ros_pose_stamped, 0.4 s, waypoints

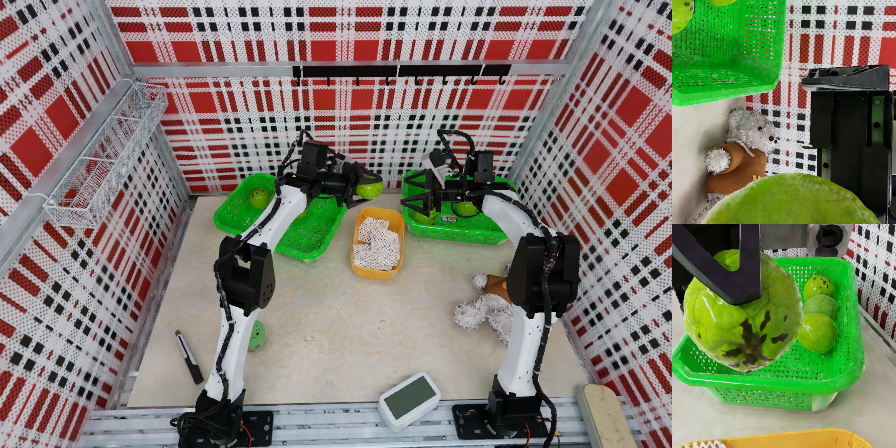R 498 -140 251, 25 94 -21, 95 -28 -10, 92. L 505 -45 257, 17 -94 -29, 3 -29 96, 61. Camera -157 71 883, 65 -2 -76, -3 -100 0
right_pose: {position: {x: 0.4984, y: -0.1396, z: 0.2511}, orientation: {x: -0.641, y: -0.440, z: -0.478, w: 0.409}}
right_gripper: {position: 0.0918}
left_pose: {position: {x: 0.5052, y: -0.0449, z: 0.2571}, orientation: {x: 0.802, y: 0.063, z: 0.059, w: 0.591}}
left_gripper: {position: 0.0612}

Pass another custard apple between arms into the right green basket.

right_pose: {position: {x: 0.4868, y: -0.1355, z: 0.2734}, orientation: {x: -0.625, y: -0.449, z: -0.484, w: 0.417}}
right_gripper: {position: 0.0929}
left_pose: {position: {x: 0.5036, y: -0.0438, z: 0.2604}, orientation: {x: 0.800, y: 0.061, z: 0.057, w: 0.594}}
left_gripper: {position: 0.0207}
